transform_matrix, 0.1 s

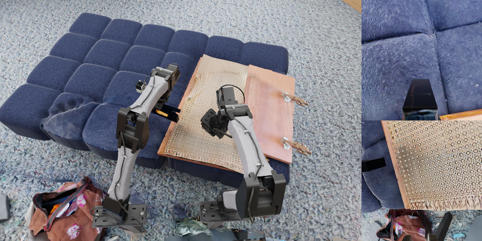R 285 -141 202, 33 30 -89, -55 -71 -44, 15. L 463 75 125, 21 33 -92, 88 -48 3, 22. Camera -156 -9 963, 53 -4 -85, -4 -100 1
right matrix: 0.769 -0.546 0.333 0.285 -0.635 -0.711 0.302 -0.141 0.072 -0.444 -0.893 0.202; gripper: 0.015
left matrix: 0.437 0.875 0.207 0.463 0.812 -0.483 0.327 0.075 0.386 0.025 -0.922 0.125; gripper: 0.022

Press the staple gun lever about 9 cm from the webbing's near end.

right matrix: 0.494 -0.811 0.313 0.292 -0.850 -0.374 0.370 -0.131 -0.183 -0.449 -0.875 0.197
left matrix: 0.375 0.921 0.110 0.388 0.874 -0.390 0.288 0.026 0.308 -0.012 -0.951 0.116; gripper: 0.000
